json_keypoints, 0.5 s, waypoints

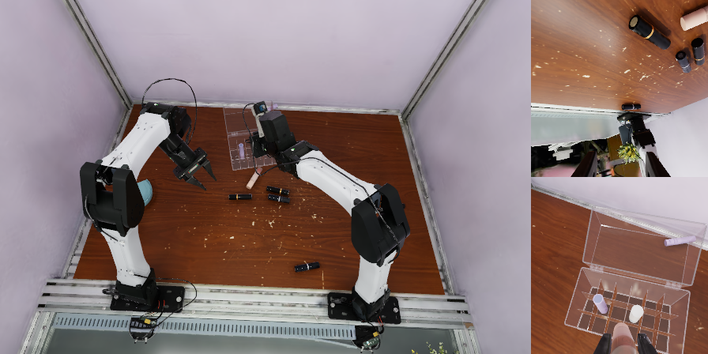R 456 14 192, 73 39 -56, 46 -89 -2, 18. L 301 152 160, -31 -56 -77, 68 -69 23, 37. Camera -107 -17 898, 51 0 -86, 4 -100 2
{"right": {"points": [368.3, -32.8, 259.9, 446.7, 31.2, 192.6, 464.3, -2.8, 191.8]}, "left": {"points": [337.4, 219.8, 251.8, 320.0, 132.9, 166.2, 281.3, 172.1, 152.9]}}

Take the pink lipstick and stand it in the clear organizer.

{"right": {"points": [437.5, -38.8, 273.9, 499.4, 13.2, 183.6, 515.4, -17.0, 183.6]}, "left": {"points": [339.5, 223.7, 245.7, 320.6, 138.8, 158.3, 281.4, 178.7, 146.6]}}
